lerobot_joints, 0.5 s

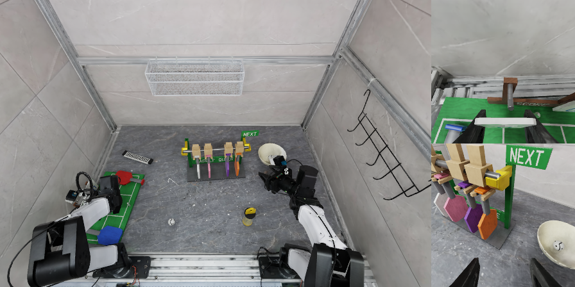R joints -11 62 25 9 -43 -20, 323 -252 168, 77 54 -34, 58 -81 1, 58. L joints 12 74 25 -15 -56 -61, 200 492 83, 7 86 -50, 100 -7 3, 43. Camera -128 -44 890, 64 0 -77, 0 -100 0
{"right_j1.pos": -11.0, "right_j2.pos": 62.3, "right_j3.pos": 25.2, "right_j4.pos": 9.3, "right_j5.pos": -43.2, "right_j6.pos": -20.4, "right_grip.pos": 61, "left_j1.pos": 12.3, "left_j2.pos": 74.1, "left_j3.pos": 25.2, "left_j4.pos": -14.5, "left_j5.pos": -56.2, "left_j6.pos": -60.9, "left_grip.pos": 46}

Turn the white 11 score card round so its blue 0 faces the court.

{"right_j1.pos": -11.0, "right_j2.pos": 62.3, "right_j3.pos": 25.2, "right_j4.pos": 9.4, "right_j5.pos": -43.2, "right_j6.pos": -20.4, "right_grip.pos": 62, "left_j1.pos": 11.5, "left_j2.pos": 73.0, "left_j3.pos": 26.3, "left_j4.pos": -16.3, "left_j5.pos": -57.3, "left_j6.pos": -61.5, "left_grip.pos": 0}
